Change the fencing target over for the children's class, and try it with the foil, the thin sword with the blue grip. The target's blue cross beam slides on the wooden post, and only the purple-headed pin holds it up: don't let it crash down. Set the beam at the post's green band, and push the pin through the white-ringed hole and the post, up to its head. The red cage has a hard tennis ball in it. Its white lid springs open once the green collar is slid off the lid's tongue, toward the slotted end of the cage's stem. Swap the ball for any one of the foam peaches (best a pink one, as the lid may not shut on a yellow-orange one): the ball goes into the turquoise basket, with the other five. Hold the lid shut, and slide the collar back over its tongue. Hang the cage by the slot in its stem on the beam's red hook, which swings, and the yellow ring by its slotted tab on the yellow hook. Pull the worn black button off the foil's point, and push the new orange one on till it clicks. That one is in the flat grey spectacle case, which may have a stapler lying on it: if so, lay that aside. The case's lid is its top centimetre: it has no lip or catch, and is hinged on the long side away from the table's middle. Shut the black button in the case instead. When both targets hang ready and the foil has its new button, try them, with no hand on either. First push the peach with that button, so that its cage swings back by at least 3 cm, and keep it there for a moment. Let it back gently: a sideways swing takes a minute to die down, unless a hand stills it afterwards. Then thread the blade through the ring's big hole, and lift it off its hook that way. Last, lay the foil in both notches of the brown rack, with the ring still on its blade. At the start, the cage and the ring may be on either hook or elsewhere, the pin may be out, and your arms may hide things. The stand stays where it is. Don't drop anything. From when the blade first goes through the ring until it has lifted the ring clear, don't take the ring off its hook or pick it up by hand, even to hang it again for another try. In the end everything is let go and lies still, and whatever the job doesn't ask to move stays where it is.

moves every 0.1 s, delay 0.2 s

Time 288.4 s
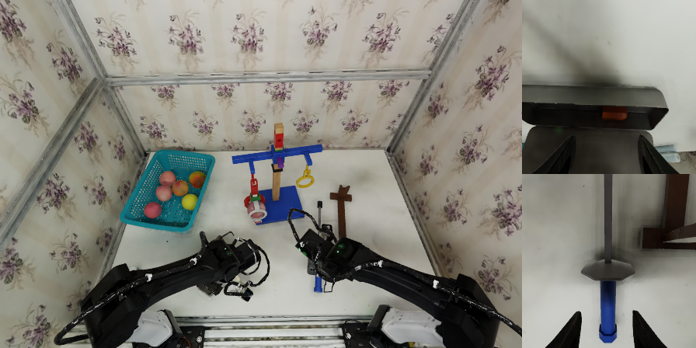C551 R549713323503595531599501487045 L464717318471592526446506416057

L490507496497502506500
L491506496497501505500
L494504497498501503500
L496501498
L498500499
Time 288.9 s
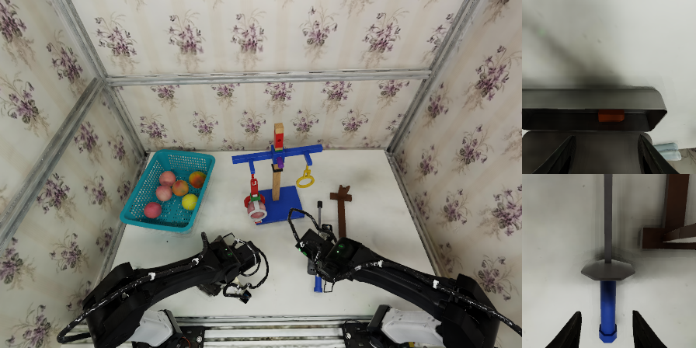C551 R549713323503595531599501487045 L463718317468591525444503417057

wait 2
L499505503501499499500
L500510507502499498500
L498514508502498498500
L497516510502498498500
L497516510502498498500
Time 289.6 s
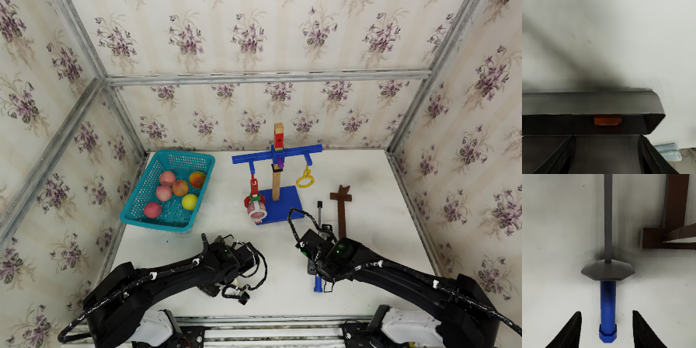C551 R549713323503595531599501487045 L461720317467591524444502417057

L497516511502498498500
L495515508501497499500
L493514506500497500500
L495510504
L498505504
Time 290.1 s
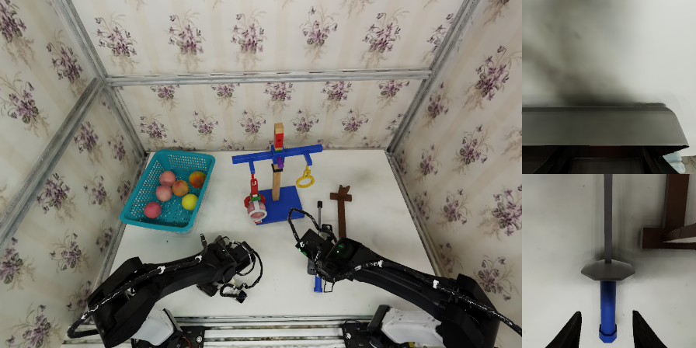C551 R549713323503595531599501487045 L458726319465591523446501416057

L501502504
L502501504
L502501503
L501501503
L501501503
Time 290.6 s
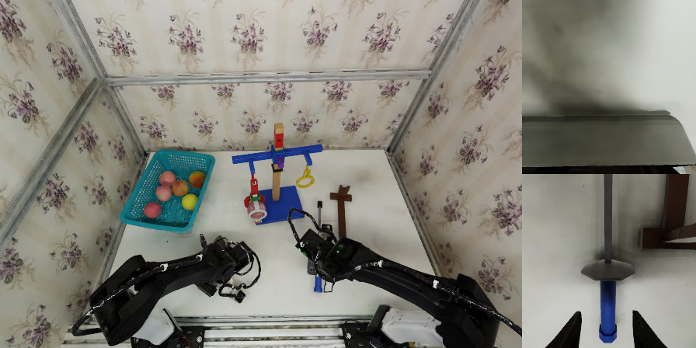C551 R549713323503595531599501487045 L457728319465591522447500415057

hold
hold
hold
hold
hold
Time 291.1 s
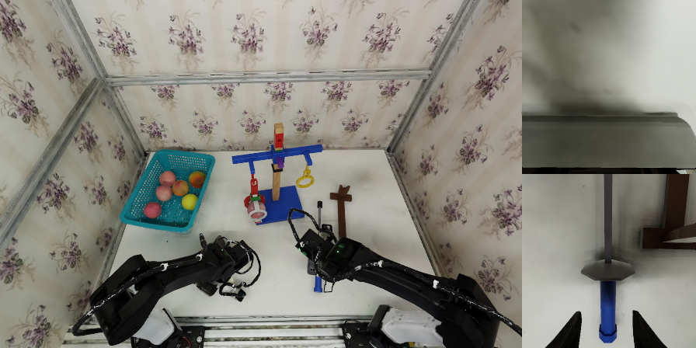C551 R549713323503595531599501487045 L457728320465591523448501415057

L500500499500500500468
L500500499500500500468
L500500499500500500483
L500500500500500500494
L500500500500500500494
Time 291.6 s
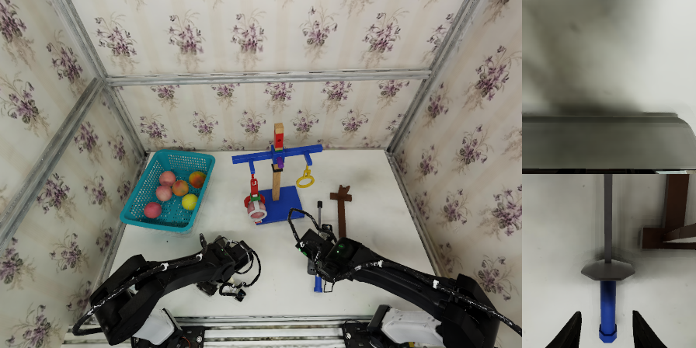C551 R549713323503595531599501487045 L457728320465591523448501415031

L500500500500500500494
L500500500500500500504
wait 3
L503496495
L506492490500498500500
L508496490500499500500
L509499492
L508500497
L506500498
L506500499
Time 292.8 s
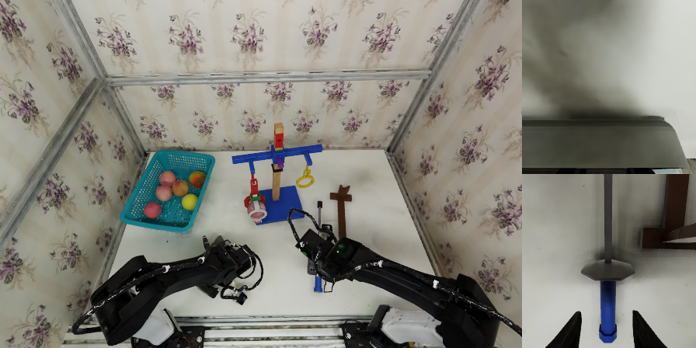C551 R549713323503595531599501487045 L458728317464590523447501415031

L506500499
L506500499
L506500498
L506500499
L505499499
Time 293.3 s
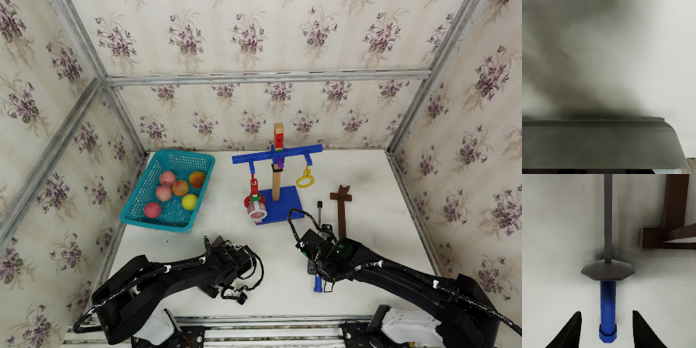C551 R549713323503595531599501487045 L458728317463590523448501415031

L505500499
L504500500
L503500500
L502500500
hold
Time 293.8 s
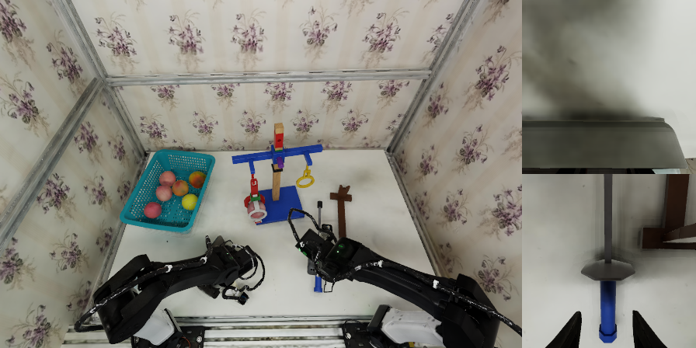C551 R549713323503595531599501487045 L459728317464590523448501414031

hold
hold
R495507509503500503500 L498499498499501501514
R490514517506499505500 L495499495498501502513
R492524519505499504500 L493487493497501504509
R495530518504499502500 L489474491497501506500
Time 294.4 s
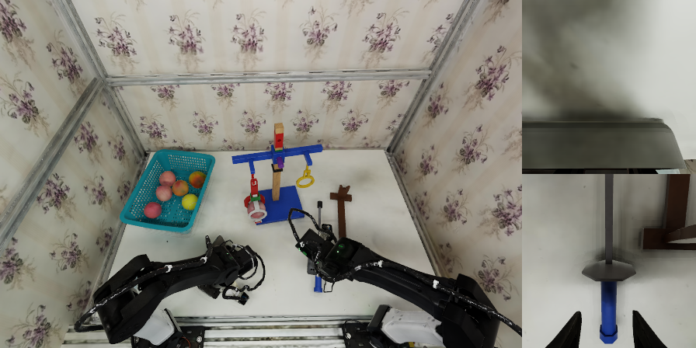C551 R548714324502595532599502487045 L460728317465591522449501414039

R499529512502499500500 L490462492498501506500
R502526507501499499500 L490455494499500505500
R503516504500500499500 L495457499502500502500
R504509501500500499500 L498460503504500500500
R502504501 L496473502503500501500
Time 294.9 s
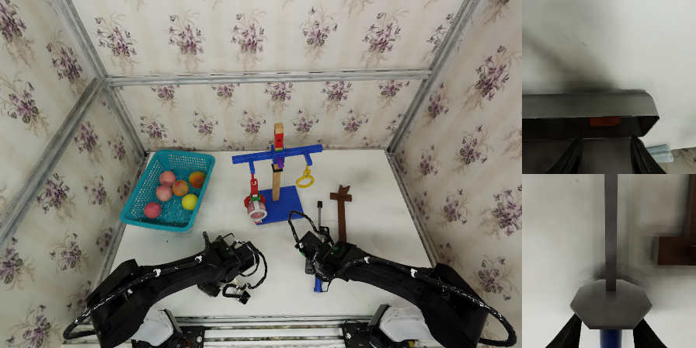C551 R549724327503594533599502487045 L461719316466592520448499415043

R502503500 L493484500502500502500
R502503500 L490492498501500504500
R502503500 L490495497501500504500
R502503500 L491495498501500504500
R502503500 L491495499501500503500
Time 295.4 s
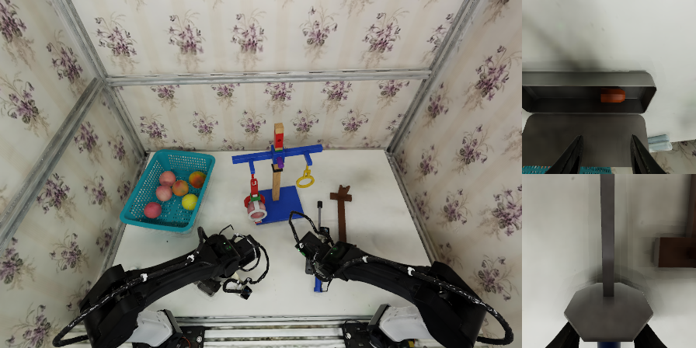C551 R549725327503594533599502486045 L463712317468592522448502415043

R502503500 L492495500502500503500
L494496501502500502500
L495498502
L497500502
L498500501
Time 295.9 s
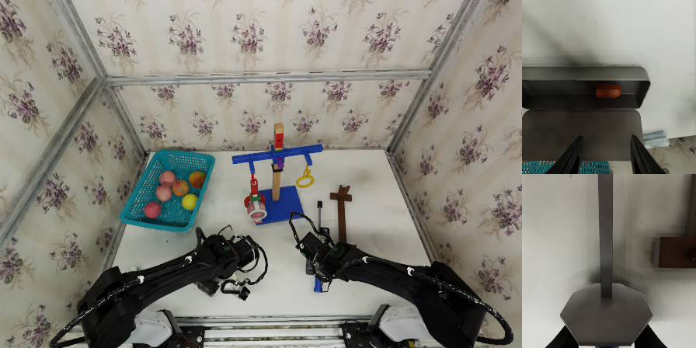C551 R549726327503594533599501487045 L461711316466592522448501415043

hold
hold
hold
R500500500500500499464
R500500500500500499464
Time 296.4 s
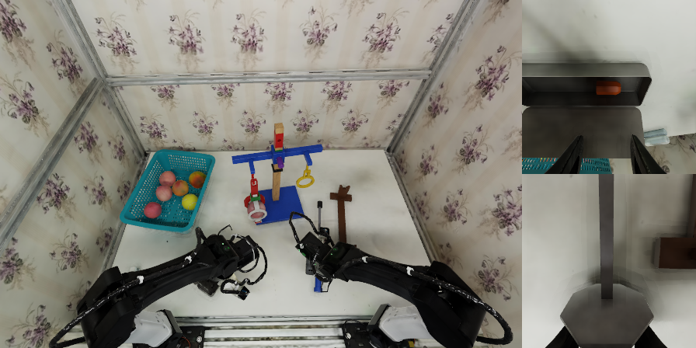C551 R549726327503594533599501487045 L461710316465591523448501415043

R500499500500500499481
R500499500500500500491
R500499500500500500491
R500499500500500500491
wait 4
R506490491493500498490 L511496500496503492500
R512482482486499495490 L521491501493506484500
R512467482484499495490 L535479506492508473500
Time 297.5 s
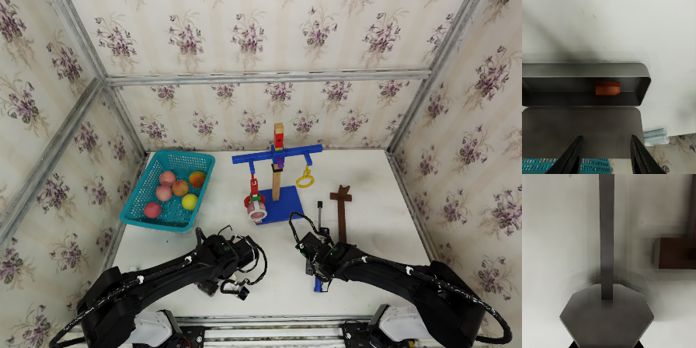C551 R550726327504595532599501487020 L461710316465591523447501415043

R507455487487498498490 L547468513492508464500
R506446491493493499490 L557457520494509458500
R510441491497489500490 L560453521494511455500
R526450480503476497490 L561450521495511454500
R540460472507466494490 L561448521496512453500
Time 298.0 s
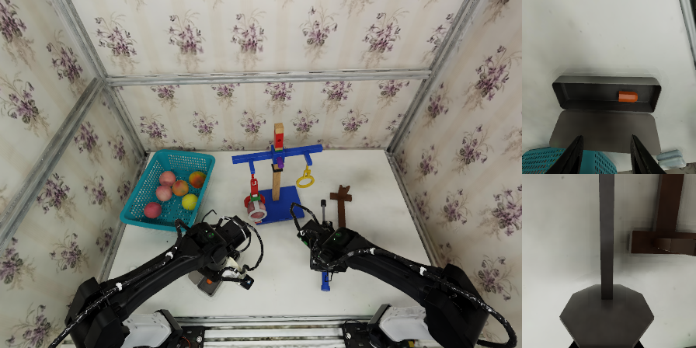C551 R553713325509597521599493489020 L470702320496599516446511416043

R546472467510458492490 L562444523497512452500
R546482468511455489490 L562442524497512452500
R535488477512453489490 L562442527498511453500
R524489484513451490490 L561443527499510454500
R512486494515451492490 L557448526500509459500
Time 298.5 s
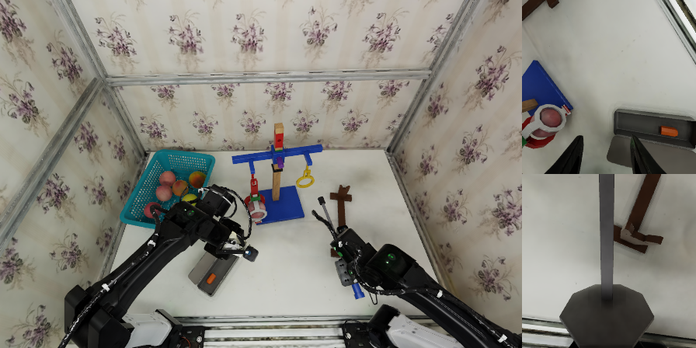C551 R567699315501593536595488528020 L487685328546589508453532418043

R501484500517449495490 L552451526501507463500
R492482510519449494490 L545463521501505472500
R486480518522448494490 L538473516500503479500
R480478528523453494490 L526481510500503487500
R477477534523458495490 L517487506500503492500
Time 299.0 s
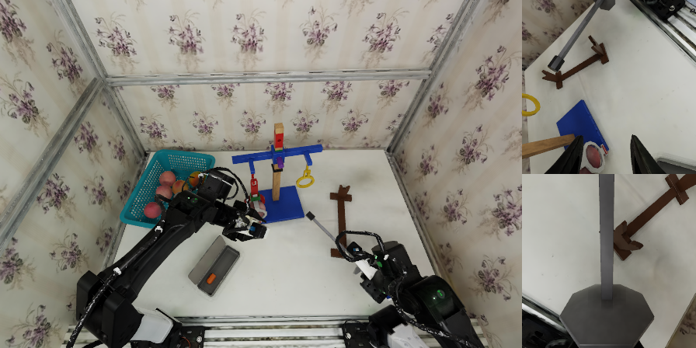C551 R577695312491586550570470565020 L503674336575566503464545419044

R476481531518468497490 L513488504501503493500
R479487527512477499490 L511488504502503494500
R483489520509485501490 L511488504502503494500
R486488515509490503490 L511488504502503494500
R487487511509493505490 L511488504502503494500
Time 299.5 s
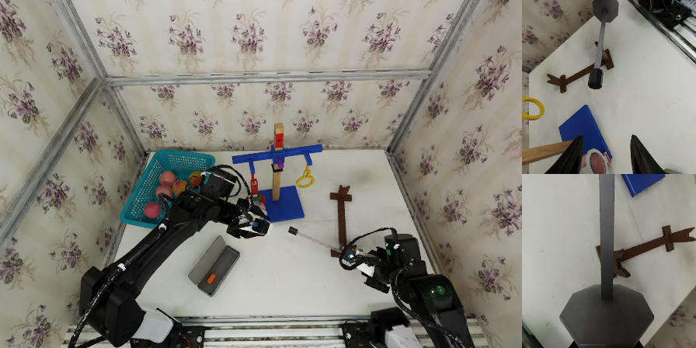C551 R575693319482582554539456581020 L505673337577563502466545418044

R487487510508495506490 L511488504502503494500
R488487510508495507490 L510489504502502494500
R488487510508496507490 L507492503502502496500
R489488508507496506490 L504495501
R492491506505497504490 L502498501
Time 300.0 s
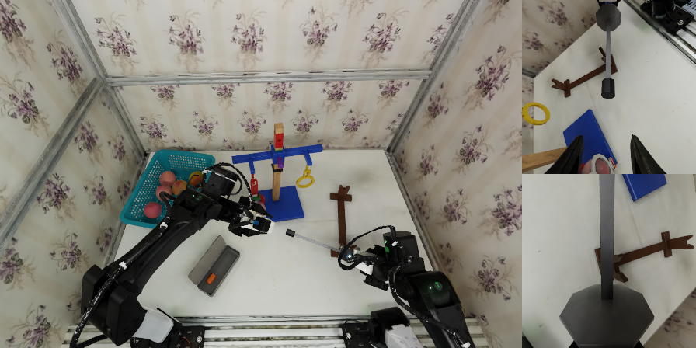C551 R574692320480581555535454581020 L507671338580560502466547419044

R495495504503499503490
R498497502
hold
hold
hold
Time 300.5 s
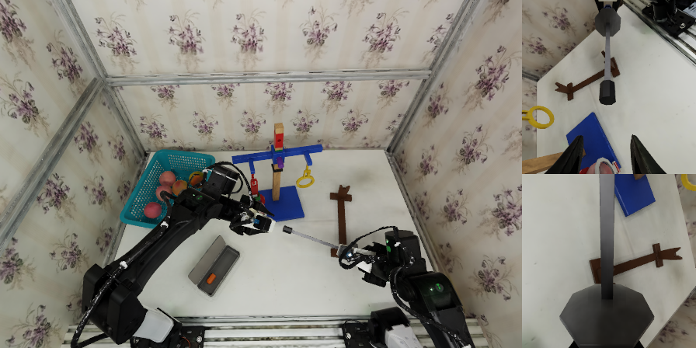C551 R572690322475577559535451580020 L508670338581559501466549419044

hold
L509501502501498500500
L518502503502496500500
L526504501502496500500
L527507500501495501500
L524512498499496502500
L521515495498498503500
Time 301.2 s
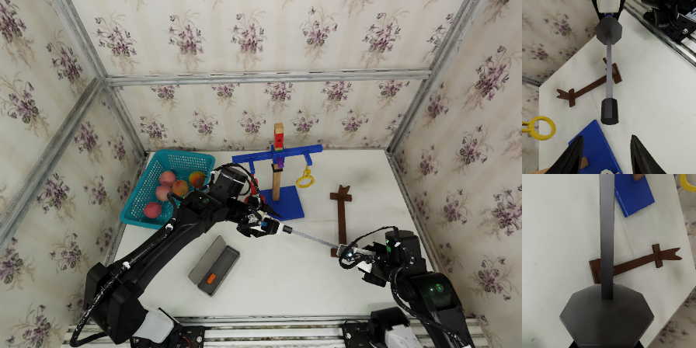C551 R572689322475577559535451580020 L515669336582557501466550421044

L512514498498497503500
L504512502499497502500
L499508505500496502500
L497508505500496502500
L497509504500496503500
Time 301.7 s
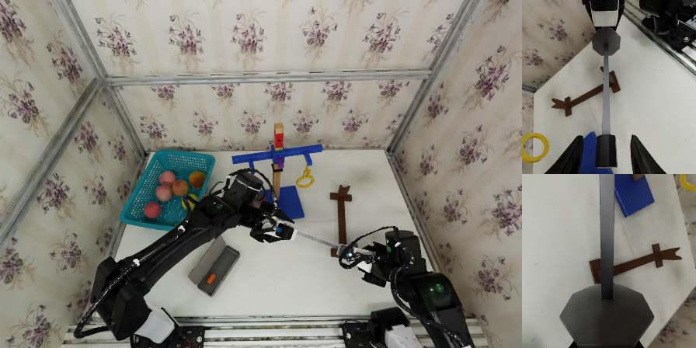C551 R572689322475577559535451580020 L522671333582558499464549421044

L497509504500497502500
L497508503500497502500
L497506502
L498502501
hold
